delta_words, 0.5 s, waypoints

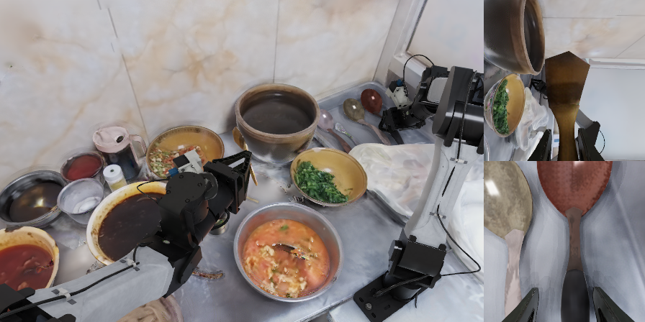R 458 682 770, -15 85 51, 97 4 23, 55. L 8 472 431, 52 2 85, -2 -100 3, 27. Camera 710, 0 74 67, 100 0 0

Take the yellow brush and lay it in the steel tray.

R left 26 up 92 near 13 ccw 4 tipright 2 open 1 L right 0 tipaway 0 close 27
